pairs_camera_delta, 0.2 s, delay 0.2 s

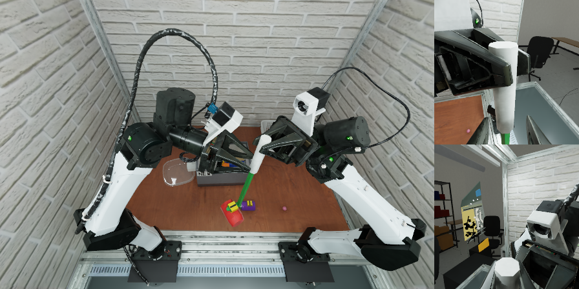R 89 1 337, -86 12 -50, -44 -66 60, 20. L 61 37 381, 93 36 -10, -33 64 -69, 40. Camera 865, 2 -65 -76

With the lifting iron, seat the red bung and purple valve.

R: position x=+0 y=+0 z=+0 rotation rx=-0.1 ry=+0.0 rz=+0.0 grip=-14 | L: position x=+28 y=+8 z=-1 rotation rx=+0.2 ry=-0.6 rz=-0.5 grip=+1
